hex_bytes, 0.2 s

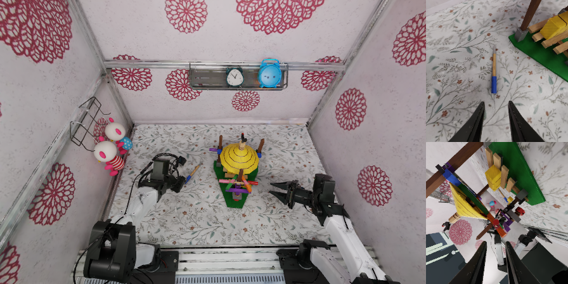R 260 730 332, -84 32 44, -9 72 -69, 31. L -136 814 417, 35 77 54, 84 0 -55, 39. Camera 909, 1 79 62, 100 -2 0

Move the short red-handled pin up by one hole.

800800800800800800A8080080080080F7EF803908
